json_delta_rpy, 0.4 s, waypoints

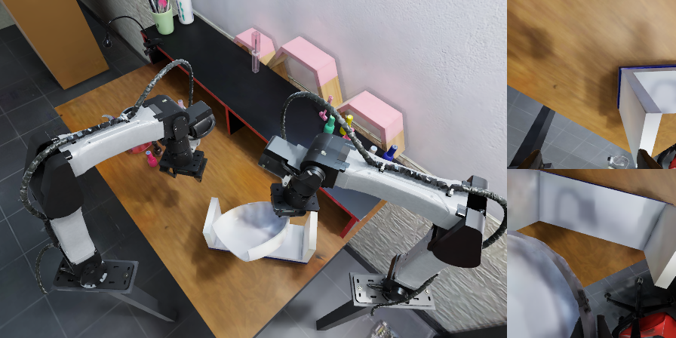R 125 -95 304, -3 20 -98, 13 -97 -20, 10. L 246 167 250, -3 1 -100, -15 -99 -1, 70. Camera -174 -31 965, 54 2 -84, 5 -100 1

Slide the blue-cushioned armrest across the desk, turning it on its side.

{"right": {"position": {"x": -44.9, "y": -44.3, "z": 17.0}, "rotation": {"roll": -0.5, "pitch": 6.1, "yaw": -2.3}, "grip": 0.00}, "left": {"position": {"x": -9.1, "y": -44.8, "z": -23.1}, "rotation": {"roll": 0.8, "pitch": 5.3, "yaw": -0.1}}}
